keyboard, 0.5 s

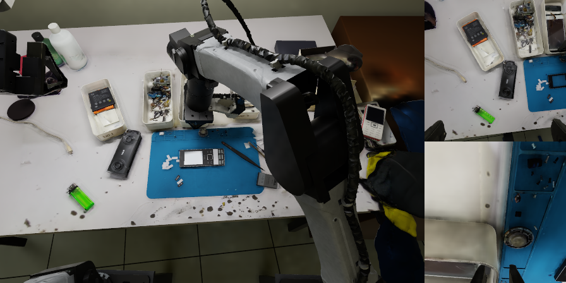R -52 516 337, -16 99 1, 9 3 -100, 22. L -270 248 237, 2 88 47, 100 1 -5, 93. Camera 549, -1 88 48, 100 1 0

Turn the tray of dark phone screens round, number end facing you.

R> d1 r6 w1 x22 L> d13 f13 s7 e8 j1 x72
